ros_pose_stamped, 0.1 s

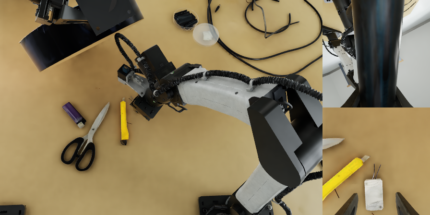R 299 -72 25, 21 28 -94, 80 -60 0, 54. L 306 19 383, -1 -90 -43, 86 -23 46, 40. Camera -8 -16 712, 39 -15 -91, -5 -99 14
right_pose: {position: {x: 0.2986, y: -0.0720, z: 0.0253}, orientation: {x: -0.880, y: -0.441, z: -0.156, w: 0.078}}
right_gripper: {position: 0.0544}
left_pose: {position: {x: 0.3062, y: 0.0190, z: 0.3828}, orientation: {x: 0.736, y: 0.413, z: -0.270, w: 0.463}}
left_gripper: {position: 0.0399}

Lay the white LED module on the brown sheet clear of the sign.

right_pose: {position: {x: 0.2939, y: -0.0729, z: 0.0136}, orientation: {x: -0.876, y: -0.452, z: -0.151, w: 0.080}}
right_gripper: {position: 0.0535}
left_pose: {position: {x: 0.3079, y: 0.0207, z: 0.3798}, orientation: {x: 0.737, y: 0.422, z: -0.262, w: 0.459}}
left_gripper: {position: 0.0000}
